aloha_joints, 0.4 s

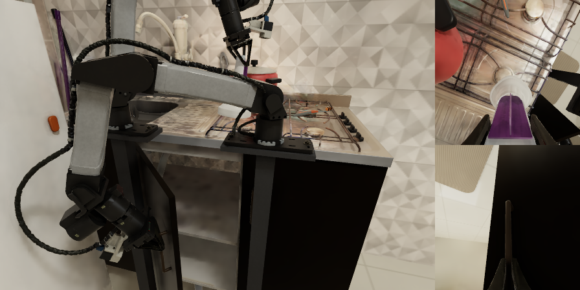R joints 119 167 93 -49 -1 2, -138 36 230, 25 -48 -84, 89 46 0, 8. L joints -46 99 90 -64 10 17, 246 -97 641, 8 -32 -94, -91 -42 6, 46. Camera -536 -221 703, 89 24 -40, 26 -97 0
[-0.810, 1.733, 1.568, -1.109, 0.166, 0.296, 0.49, 2.079, 2.909, 1.623, -0.853, -0.017, 0.031, 0.08]

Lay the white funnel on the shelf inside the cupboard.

[-0.833, 1.650, 1.582, -1.189, 0.136, 0.222, 0.20, 2.079, 2.909, 1.623, -0.853, -0.017, 0.031, 0.02]
